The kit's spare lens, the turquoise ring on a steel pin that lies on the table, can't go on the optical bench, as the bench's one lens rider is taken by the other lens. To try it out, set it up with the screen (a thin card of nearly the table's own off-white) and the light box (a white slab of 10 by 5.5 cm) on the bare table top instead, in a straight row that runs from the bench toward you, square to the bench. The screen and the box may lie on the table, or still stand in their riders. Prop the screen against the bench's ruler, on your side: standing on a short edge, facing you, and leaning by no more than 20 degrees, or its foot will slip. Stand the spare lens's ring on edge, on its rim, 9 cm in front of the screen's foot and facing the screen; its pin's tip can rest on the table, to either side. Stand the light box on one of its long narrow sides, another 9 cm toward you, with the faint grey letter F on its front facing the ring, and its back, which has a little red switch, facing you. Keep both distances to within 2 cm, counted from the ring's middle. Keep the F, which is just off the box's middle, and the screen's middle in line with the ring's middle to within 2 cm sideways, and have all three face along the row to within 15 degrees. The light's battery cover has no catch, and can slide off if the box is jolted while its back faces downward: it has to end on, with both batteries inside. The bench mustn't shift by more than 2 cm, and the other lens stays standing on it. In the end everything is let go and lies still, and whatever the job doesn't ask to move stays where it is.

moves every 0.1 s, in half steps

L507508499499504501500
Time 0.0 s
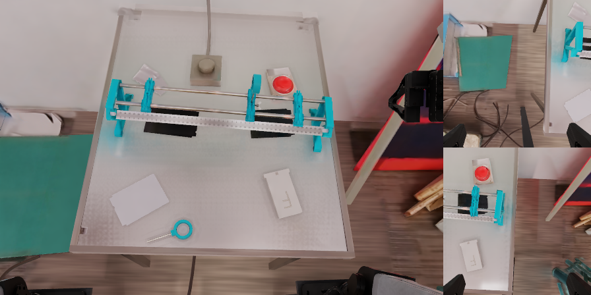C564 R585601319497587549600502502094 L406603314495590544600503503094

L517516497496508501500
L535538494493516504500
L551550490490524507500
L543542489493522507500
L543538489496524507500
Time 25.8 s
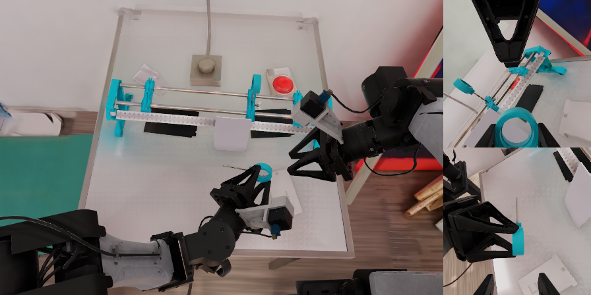C564 R539635307422562493525541588042 L529644307555507583557570457038

L503492497
L503496497
hold
hold
hold
R489510503
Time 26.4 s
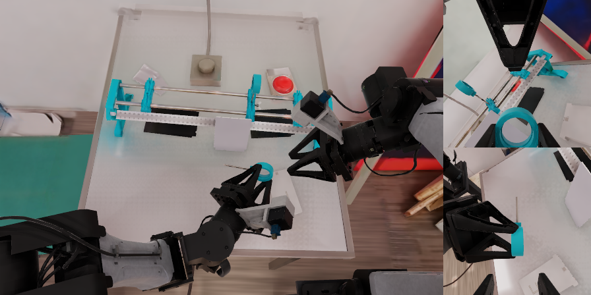C564 R539635307422562493525541588042 L529643307555505583558569457038

R477518502499500501500
R467526504
R469526508
R471522514
R476516515
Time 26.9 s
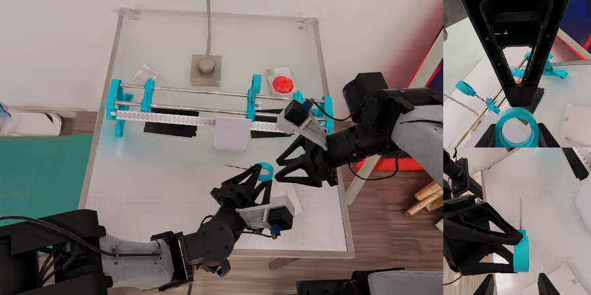C564 R534640306422562490523543587042 L529643307555505583558569457038

R479512515
R486506514
R487504513
R487504510
R484508507
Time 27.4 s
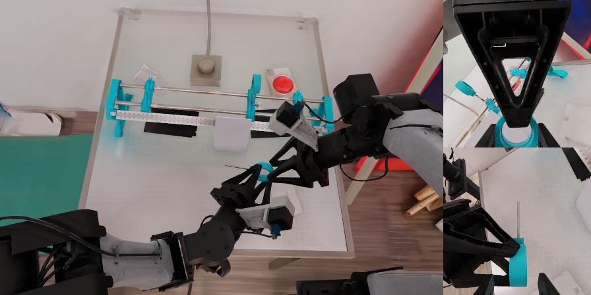C564 R531642306422562490524543587042 L529643307555505583558569457038

R484508507
R489502508
R493498510
R496496510
R497496508
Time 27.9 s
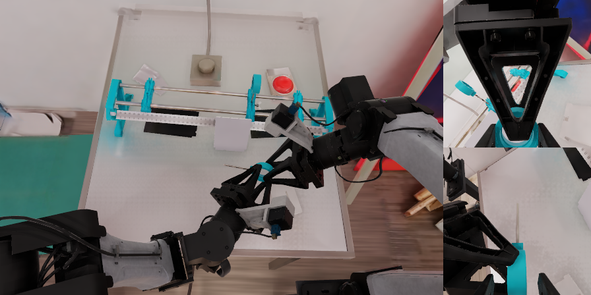C564 R530644306422562491524544587042 L529643307555505583558569457038

R497496506
R497494506
R499494504
R499494504
R500496503
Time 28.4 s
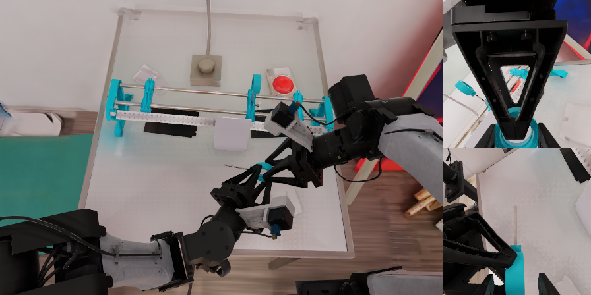C564 R530643307422562492525542587042 L529643307555505583558569457038

hold
hold
hold
R500500500499500499460
R500500500499500499460
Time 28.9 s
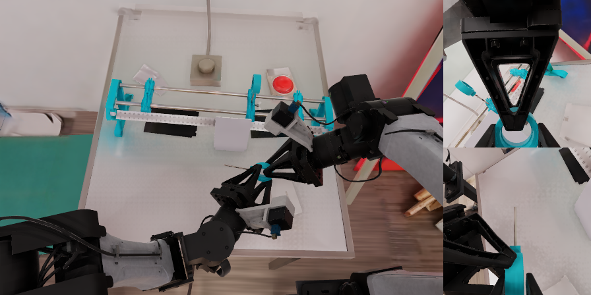C564 R529643307422562493525542587017 L529643307555505583558569457038

R500500500500500500480
R500500500500500500486
R500500500500500500486
R500500500500500500486
L500500500500500500530
L500500500500500500530
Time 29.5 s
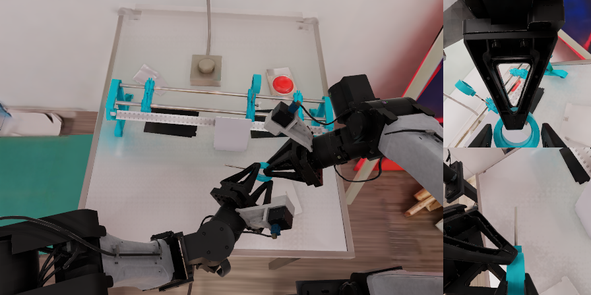C564 R529643307422562492525542587014 L529643307555505583558569457056

L500500500500500500520
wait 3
L494500494
L489500486
L474498467
L458498448
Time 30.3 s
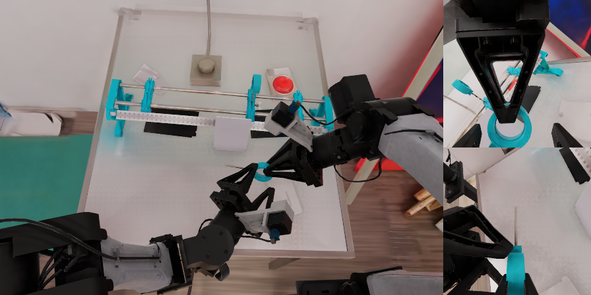C564 R529643307422562492525542587014 L528646304557508582555570455066

R496504501501498499490 L442488442497504503500
R491510503506496497490 L434466447494506500500
R479526507516492493490 L430456462489512505500
R472540511524488490490 L428468469483518514500
R463556516533484488490 L428490472478526527500
